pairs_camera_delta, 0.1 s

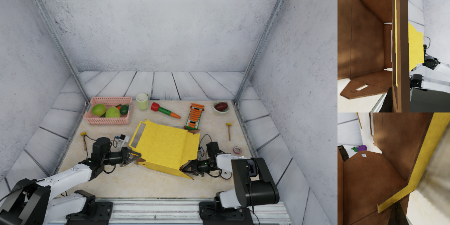R 81 300 823, -87 31 38, 49 59 64, 0. L -149 215 791, 90 2 43, 37 -54 -76, 2. Camera 875, 1 -66 -75

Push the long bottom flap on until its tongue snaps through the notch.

R: position x=-16 y=-13 z=+11 rotation rx=-0.4 ry=+1.9 rz=+1.5 | L: position x=-1 y=+1 z=+4 rotation rx=-0.1 ry=-1.3 rz=+0.3 grip=-2
